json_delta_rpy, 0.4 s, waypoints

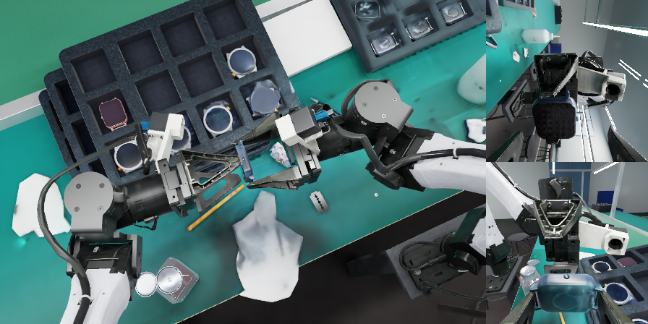R 255 -1 228, 13 99 -2, 99 -13 -2, 60. L 249 29 243, -10 -99 0, 1 0 100, 82. Camera 100 77 851, 25 -11 -96, -41 -91 0

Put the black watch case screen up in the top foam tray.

{"right": {"position": {"x": -0.1, "y": -0.1, "z": 0.2}, "grip": 0.59}, "left": {"position": {"x": 7.2, "y": -14.3, "z": -10.2}, "rotation": {"roll": 0.9, "pitch": 1.8, "yaw": 1.7}}}
